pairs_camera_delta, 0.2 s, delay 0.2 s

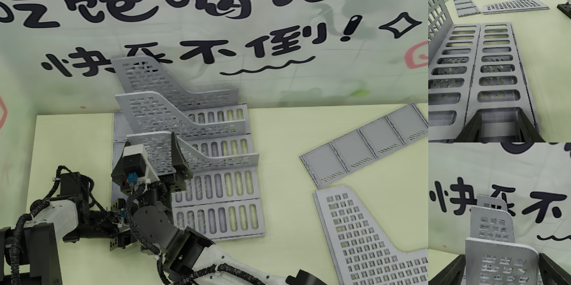R -114 3 855, -11 -92 37, 97 -18 -16, 83. L -131 182 1029, 90 10 43, 6 93 -36, 40. Camera 1050, 0 -36 -93

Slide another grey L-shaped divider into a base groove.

R: position x=-7 y=+1 z=-2 rotation rx=-0.5 ry=-1.9 rz=-0.3 grip=-12 | L: position x=-5 y=+10 z=+12 rotation rx=-1.1 ry=-3.4 rz=+1.9
